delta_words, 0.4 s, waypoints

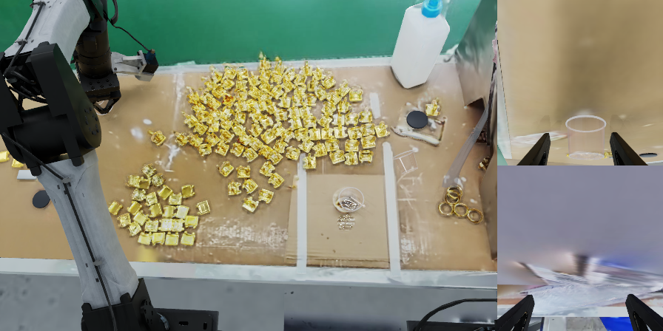R 543 463 81, 7 54 84, 100 -5 -5, 95. L -392 671 461, -34 94 -10, 37 3 -93, 60. Camera 696, -12 91 40, 99 13 0

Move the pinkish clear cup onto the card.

R right 0 L right 1 down 7 near 6 tipnear 3 close 1
